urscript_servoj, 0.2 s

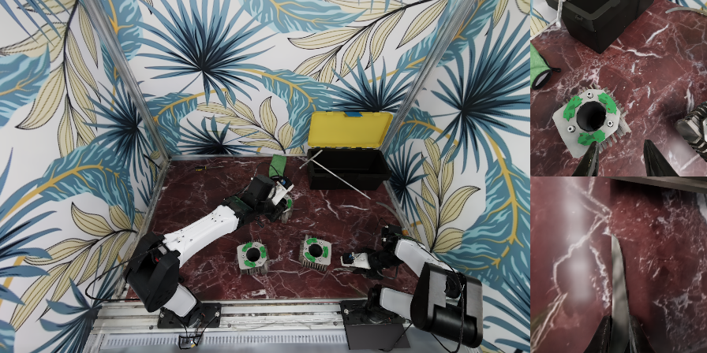R joints -20 70 25 -50 -22 -107, 138 -287 14, 3 39 -92, 100 -8 0, 18. L joints -41 89 66 -18 8 8, 320 -6 190, 45 -60 -66, -80 -61 1, 37. Camera -102 69 880, 62 -2 -78, -2 -100 1
servoj([-0.3483, 1.2235, 0.4352, -0.8700, -0.3863, -1.8604]) # right
rq_move(206) # right
servoj([-0.7106, 1.5484, 1.1504, -0.3116, 0.1473, 0.1337]) # left
rq_move(154) # left

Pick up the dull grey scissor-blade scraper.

rq_move(225) # right
rq_move(153) # left
